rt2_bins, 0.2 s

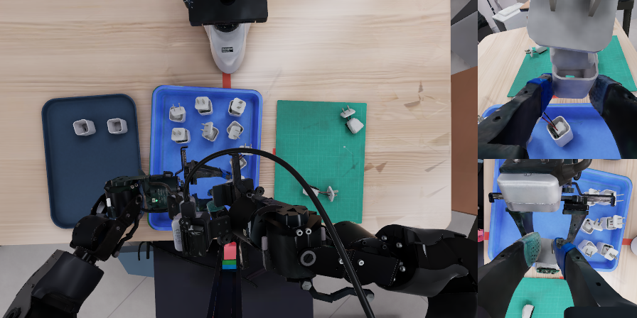R 221 23 234, 11 49 -86, 99 5 16, 15. L 233 -7 152, 5 -99 -14, -97 -1 -25, 31. Camera 298 -14 724, -3 -2 -100, -4 -100 2

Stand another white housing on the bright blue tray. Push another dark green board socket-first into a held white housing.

0 131 129 127 129 128 128 255 128 128 128 128 128 128 255
